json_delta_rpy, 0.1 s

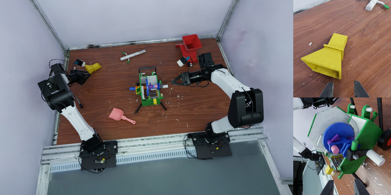R 272 -131 176, 11 89 -45, 46 -44 -77, 25. L 476 393 45, 64 -52 -56, -63 -78 -1, 26. Camera -199 45 936, 46 -2 -89, -9 -100 -2

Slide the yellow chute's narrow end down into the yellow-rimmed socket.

{"left": {"position": {"x": 2.2, "y": -1.8, "z": -1.6}, "grip": 0.29}}
